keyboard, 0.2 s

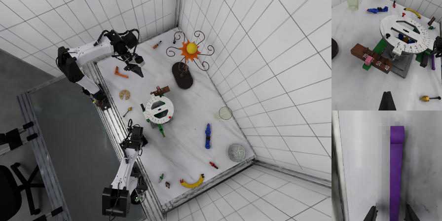R -172 957 -46, -3 100 4, 83 1 56, 36. L -146 767 347, 56 51 -65, -63 -24 -74, 0. Camera 976, 0 98 17, 100 0 0

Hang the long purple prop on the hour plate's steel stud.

-
